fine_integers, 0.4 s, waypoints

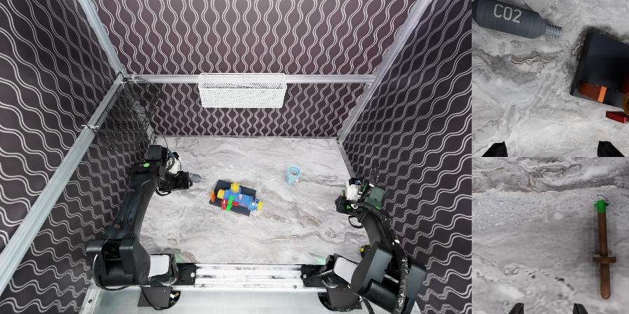R 271 -408 88, 58 -4 -82, -18 -98 -7, 33. L 299 271 188, 35 -24 -91, 1 -97 26, 65. Camera -104 45 890, 62 1 -79, 1 -100 0
27128,-40819,8832,-29615,2983,-9483,3281,29918,27055,18818,28377,806,5065,6474

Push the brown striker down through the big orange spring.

22624,-46353,5024,-28558,2314,-12009,3232,29903,27053,18829,28378,805,5071,6528
